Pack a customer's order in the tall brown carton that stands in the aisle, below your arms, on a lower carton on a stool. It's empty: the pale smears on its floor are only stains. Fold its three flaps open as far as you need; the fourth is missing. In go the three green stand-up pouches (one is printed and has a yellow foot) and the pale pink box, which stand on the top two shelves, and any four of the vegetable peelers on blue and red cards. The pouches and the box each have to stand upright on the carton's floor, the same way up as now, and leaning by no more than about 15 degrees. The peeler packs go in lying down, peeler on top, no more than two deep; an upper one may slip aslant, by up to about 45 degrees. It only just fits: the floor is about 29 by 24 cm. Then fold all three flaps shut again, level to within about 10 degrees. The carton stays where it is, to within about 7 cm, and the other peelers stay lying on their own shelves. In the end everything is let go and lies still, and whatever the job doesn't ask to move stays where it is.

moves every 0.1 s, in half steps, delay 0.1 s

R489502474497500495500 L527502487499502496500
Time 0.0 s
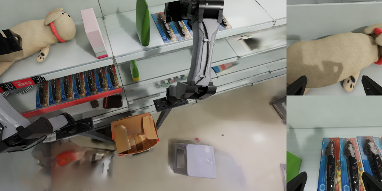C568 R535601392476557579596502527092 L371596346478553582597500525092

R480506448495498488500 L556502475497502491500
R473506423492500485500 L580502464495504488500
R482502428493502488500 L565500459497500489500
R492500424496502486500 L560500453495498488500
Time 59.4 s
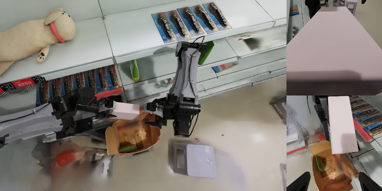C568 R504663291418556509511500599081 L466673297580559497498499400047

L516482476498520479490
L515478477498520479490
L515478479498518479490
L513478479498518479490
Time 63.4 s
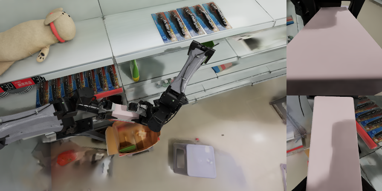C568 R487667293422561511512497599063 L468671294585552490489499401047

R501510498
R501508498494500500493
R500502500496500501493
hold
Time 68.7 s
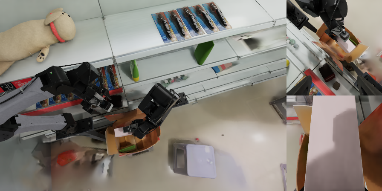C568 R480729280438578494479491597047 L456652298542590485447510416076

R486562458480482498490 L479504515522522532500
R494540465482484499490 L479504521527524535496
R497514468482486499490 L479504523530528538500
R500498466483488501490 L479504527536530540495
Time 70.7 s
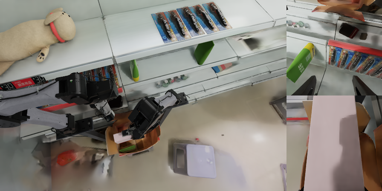C568 R478737275439578482472500596047 L456651310507592538410522462061

R501500504 L488504513511504514500
L486504511511504514500
L487504509509504511500
L490504505505502510500
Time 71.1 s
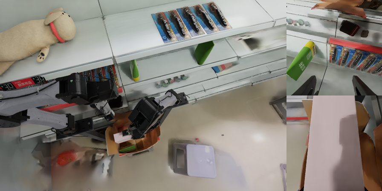C568 R478737275440578482471500596047 L455651312505591541409522464061

L493504504502502507500
L494502500
L494502498
L494502498
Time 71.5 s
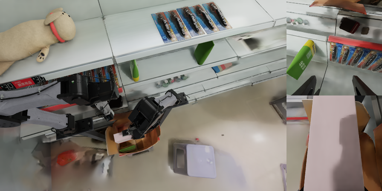C568 R478737275440578482471500596047 L455651312504590543408520465061

L495502496
L497502497
hold
hold
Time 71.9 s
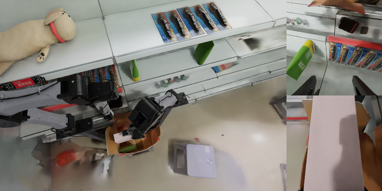C568 R478737275440578482471500596047 L454651312503590543408519465061

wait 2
R500526500
R500552500
R499576498
R493580494
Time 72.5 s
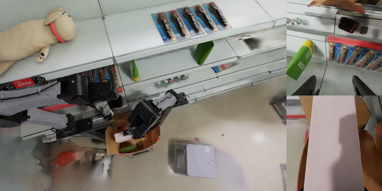C568 R480745277442580485472497596047 L454651312503590543408519465061

R484572485491500508490
R479566479488500511490
R479564479488500511490
R483564480489500509490
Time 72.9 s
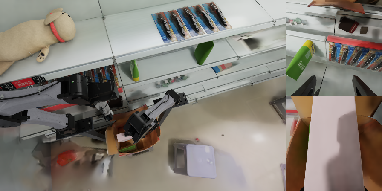C568 R480758277442580485472497596047 L454651312503590543408519465061

R484566483489500507490
R486566483489500507490
R489568486492498506490
R493568488493498504490
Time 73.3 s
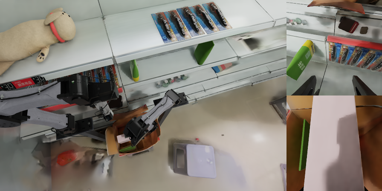C568 R478770276440579484472498596047 L454651312503590543408519465061

R494568486493498504490
R494566486491496503490
R494566486491496503490
R496566486491496503490
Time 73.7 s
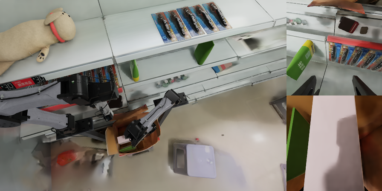C568 R477781275439578483472498596047 L454651312503590543408519465061

R499566483491494503490
R500562485491494502490
R502544488492494500490
R503538489492494500490
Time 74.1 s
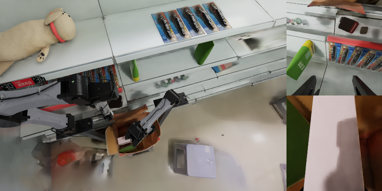C568 R475790274438576482471499596047 L454651312503590543408519465061

R506536487492494498490
R507538490492494498490
R512534493495494496490
R516530496495494496490
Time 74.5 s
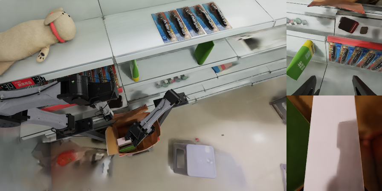C568 R474794272437575480471500596047 L454651312503590543408519465061

R514530496495494494490
R514532496495494494490
R514532496495494494490
R514530496495496496490
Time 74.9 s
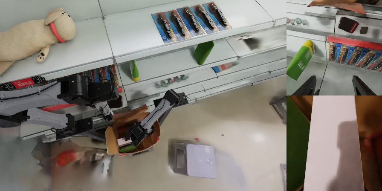C568 R474796272437575480470501595047 L454651312503590543408519465061

R513524498497496495490
R513520498497496495490
R513516500497496495490
R513514498497496497490
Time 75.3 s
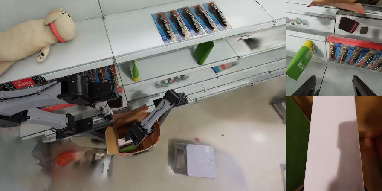C568 R474798272437575480470501595047 L454651312503590543408519465061

R513514500497496497490
R513514500497496497490
R511512499497496497490
R507506496
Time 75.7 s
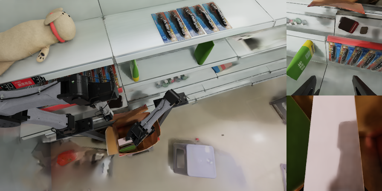C568 R475799272437575479470501595047 L454651312503590543408519465061

R507506496
R507504498
R505504497
R505504497
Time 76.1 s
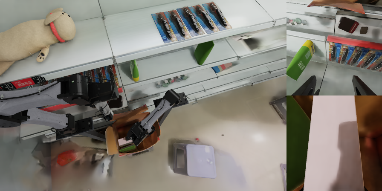C568 R475799272437574479469501595047 L454651312503590543408519465061

R505504497
R504502499497500495514
R501500502497500495513
R502500501497500495512
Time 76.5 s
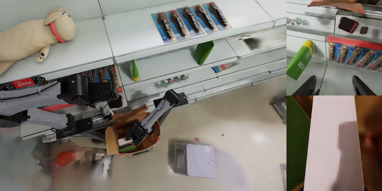C568 R475799271438575477468502595059 L454651312503590543408519465061

R500500506
R498500508
R497498510
R498494512
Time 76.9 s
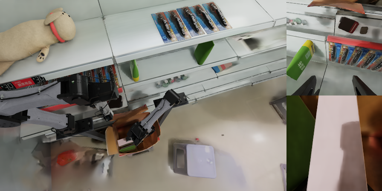C568 R475799271439575476467504594059 L454651312503590543408519465061

R498490512
R498480512
R499470510
R499454510
R489438503
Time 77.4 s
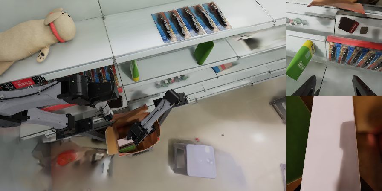C568 R479799274441577478467502595059 L454651312503590543408519465061

R478418491496502507500
R474408488495502509500
R475400486497502510500
R477394487497502510500
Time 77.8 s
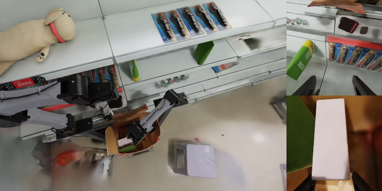C568 R479789275441578477468503595059 L454651312503590543408519465061

R476388489498502508500
R476386489498502508500
R478406489498502508500
R480408492500502508500
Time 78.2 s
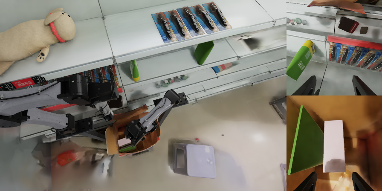C568 R478775273440576476468504594059 L454651312503590543408519465061

R484406497500502506500
R489406501
R485400500501504502500
R486402504
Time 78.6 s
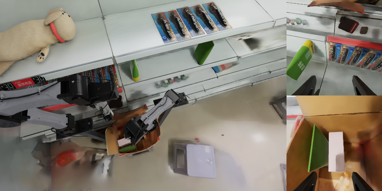C568 R477762272439575474467506594059 L454651312503590543408519465061

R492400512505504497500
R498428514507504496500
R499434523505508489500
R500436534506512481500
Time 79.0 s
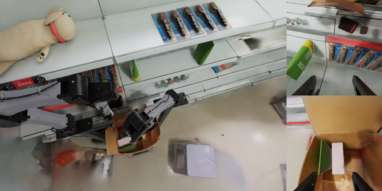C568 R474748271437573474469507595059 L454651312503590543408519465061

R500422542506518475500
R500438534503516478500
R511448539503516476500
R525460556505518470500
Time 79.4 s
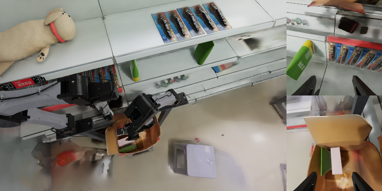C568 R470734273439576476475510596059 L454651312503590543408519465061

R525444564503522470500
R518450549501518477500
R524452551499516477500
R536460561500516473500
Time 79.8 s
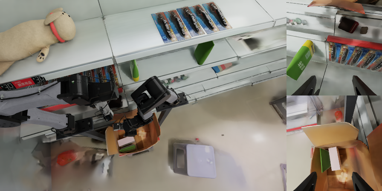C568 R468724279442579479484514598059 L454651312503590543408519465061

R536448569500520473500
R530456553498516479500
R538460553498514479500
R547464560499514477500
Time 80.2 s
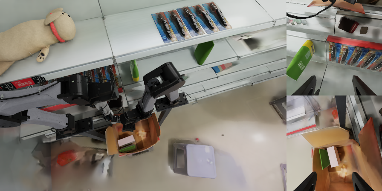C568 R468715286445581481492518598059 L454651312503590543408519465061

R544448570498518480500
R540460556499514483500
R548468556499512483500
R557472559499510481500
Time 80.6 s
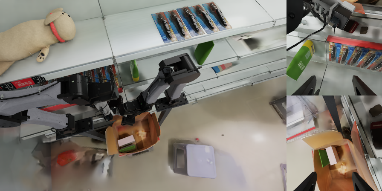C568 R469705294446582483501521598059 L454651312503590543408519465061

R554456569498514485500
R549464552500508487500
R557474553502506486500
R563476555502506486500
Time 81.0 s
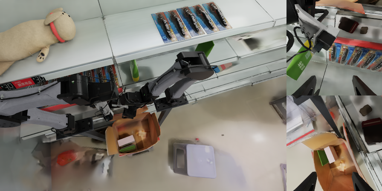C568 R472697303445582485509524597059 L454651312503590543408519465061

R563462567502508492500
R554470550502504494500
R563480548504504493505
R569486548505504491505
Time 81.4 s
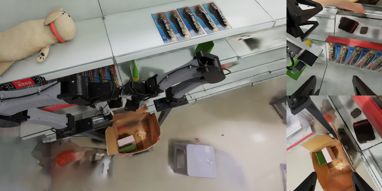C568 R476689313442581488515525596061 L454651312503590543408519465061

R574476560506506495500
R564486544506504493500
R571494540509502492500
R577498542512502493500
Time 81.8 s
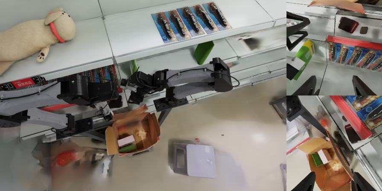C568 R482683322439579494520523595064 L454651312503590543408519465061

R581488556515506498500
R568498539514504496500
R571512534518500489500
R574516539522500488500
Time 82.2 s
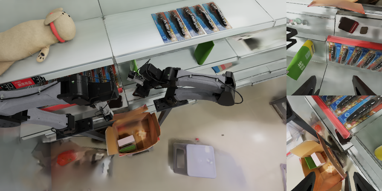C568 R489678331435576505526516595064 L454651312503590543408519465061

R577514550526506489500
R575512556533506489500
R570520552537500482500
R556526536529498481500
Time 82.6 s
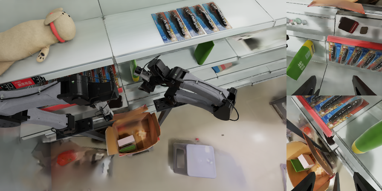C568 R498676342436574522535502594064 L454651312503590543408519465061

R553524539531498480500
R553520547535500481500
R546516541530502484500
R549512544530506484500
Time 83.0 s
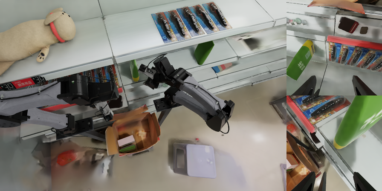C568 R506678353444573539541483590064 L454651312503590543408519465061

R551508547534508483500
R547508544529508486500
R553506547529512486500
R558502551527516485500
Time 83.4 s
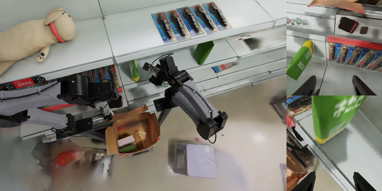C568 R514678359453571552545469584064 L454651312503590543408519465061

R549498544526514489500
R553500539522516490500
R558502536517518493500
R557502534512520493500
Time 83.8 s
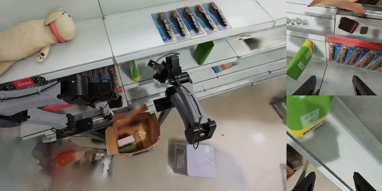C568 R524678367466568564555459573064 L454651312503590543408519465061

R560506529507522498500
R560512524503524503500
R547516516499518504500
R547520512497520511505
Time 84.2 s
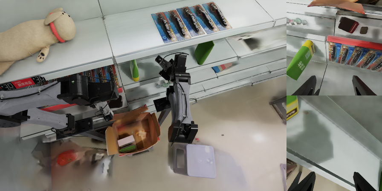C568 R537679372481568571569458559064 L454651312503590543408519465061

R547522510495520517505
R560526510492528527500
R560526508493526531500
R553520505498522535500
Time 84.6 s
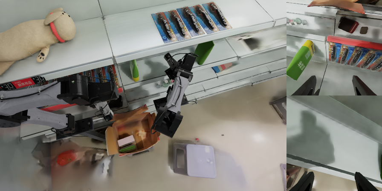C568 R549683374487571569583470547069 L454651312503590543408519465061

R552512507505520537500
R557498511515518534500
R564486515524518532500
R547476518525510520500
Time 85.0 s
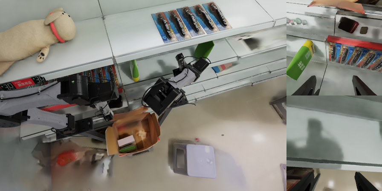C568 R561688373485570570595490530069 L454651312503590543408519465061

R553462524530506511500 L521506521508500507500
R561458527533506508500 L540512541515500513500
R574458524533512510500 L557516559520500517500
R579462524533512510500 L567504570528500512500
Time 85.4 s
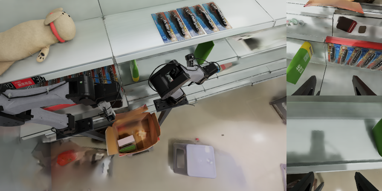C568 R572686375486561578598497519069 L458656314495590543407511466061

R576458525533508508500 L566492578533502510500
R581452529534508506500 L563490582534502510500
R558458522528504504500 L544486568529504509500
R556458523528502504500 L544486568528504511500
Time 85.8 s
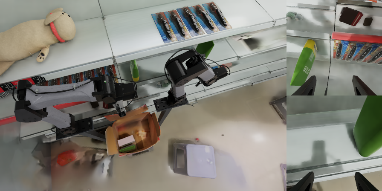C568 R584684378490552585599499513069 L467659321490585551406509467061

R562460523529502509500 L546486570530504511500
R576460525530504511500 L557490580533504514500
R559462520524504509500 L542492567528504512500
R556460521527502508500 L542490569529504515500
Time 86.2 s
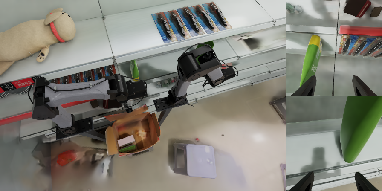C568 R597681381492542590600499509069 L475662329485579560405506469061

R560458522529500509500 L545484572531506516500
R568462523528500511500 L552486576533506516500
R557464517524500509500 L540490568529504515500
R530466511519498508500 L533488562527504514500
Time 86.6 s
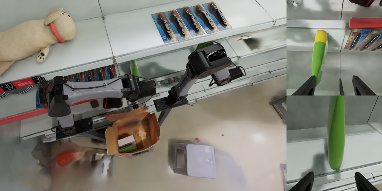C568 R608678384493532594600498508069 L483664336482572567404503471061

R507474506512498508500 L528482559526504512500
R497480503510498509500 L527480554524504511500
R494484500507498511500 L522482551522504511500
R492486500505498510500 L520482546520502510500
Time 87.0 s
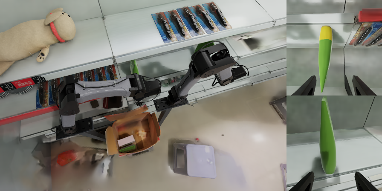C568 R610677385494529595600497508069 L487665341481567572404501473061

R492490500505498510500 L516482543520502510500
R492492498503498509500 L513482539518502510500
R494494498502498507500 L511484539518502510500
R496496499 L511484539516502509500
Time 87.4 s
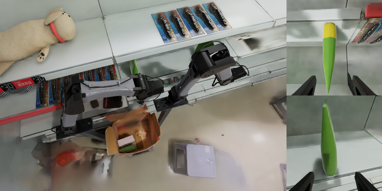C568 R609675385492526596600499508069 L490666344480563575403500474061

L511484539516500509500
L507482533514500508500
L502482528512500508500
L497480524510500507500
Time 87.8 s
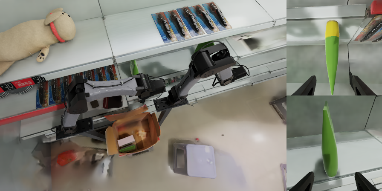C568 R609675385491526596600501509069 L491666345479561577403499475061

L497480524511500505500
L497480524511500505500
L497480524511500505500
L498482520509500505500
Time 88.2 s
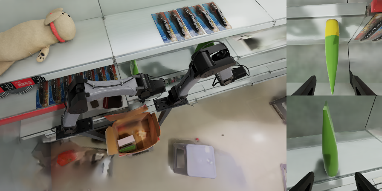C568 R609675385491526596600502509069 L491665347479559578403499475061

L500490513507500504500
L500498506
hold
hold
